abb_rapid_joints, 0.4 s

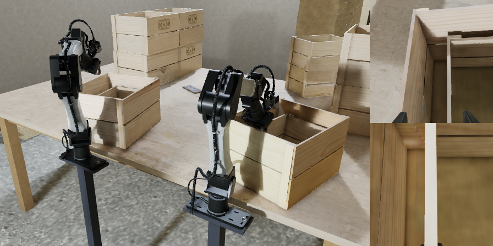R joints 5 79 60 -37 11 18, 355 -311 157, 57 -13 -81, -27 -96 -3, 7. L joints 42 64 71 -48 15 24, 267 490 291, 72 29 -63, 25 -95 -16, 47. Camera -781 -699 687, 77 50 -40, 55 -84 0
T_ROB_R: MoveAbsJ [4.9,78.5,59.8,-37.0,10.6,18.1], vmax, fine, tool0;
T_ROB_R: g_MoveTo 7.0;
T_ROB_L: MoveAbsJ [41.9,64.1,70.9,-47.7,15.0,24.4], vmax, fine, tool0;
T_ROB_L: g_MoveTo 47.5;

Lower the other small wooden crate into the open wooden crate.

T_ROB_R: MoveAbsJ [4.4,80.1,58.5,-35.6,10.5,16.8], vmax, fine, tool0;
T_ROB_R: g_MoveTo 0.0;
T_ROB_L: g_MoveTo 48.2;
